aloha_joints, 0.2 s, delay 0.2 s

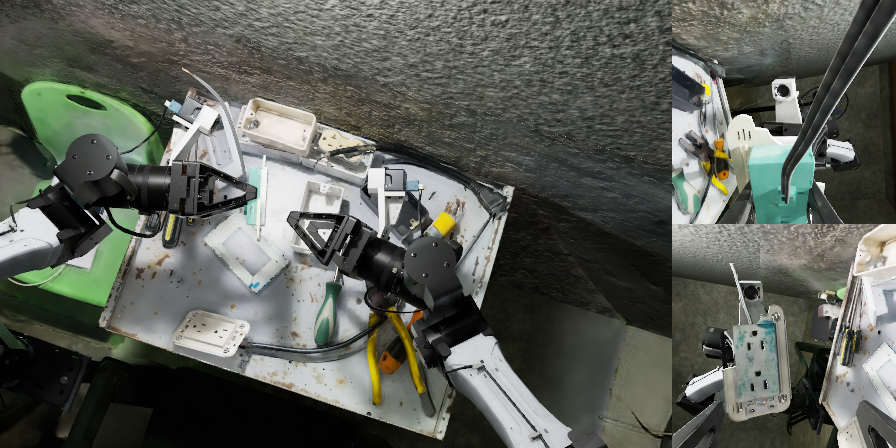R joints 45 105 60 36 -34 74, 297 31 206, 18 97 -13, 16 -16 -97, 94. L joints -26 86 39 43 49 -76, 305 111 231, 27 -96 -5, -17 -10 98, 36. Camera 108 -72 1121, 21 7 -97, 32 -95 0
[-0.451, 1.503, 0.689, 0.743, 0.848, -1.335, 0.38, 0.785, 1.832, 1.039, 0.627, -0.598, 1.288, 1.00]

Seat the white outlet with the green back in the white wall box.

[-0.467, 1.510, 0.658, 0.825, 0.853, -1.380, 0.00, 0.792, 1.907, 1.020, 0.932, -0.673, 1.425, 1.00]
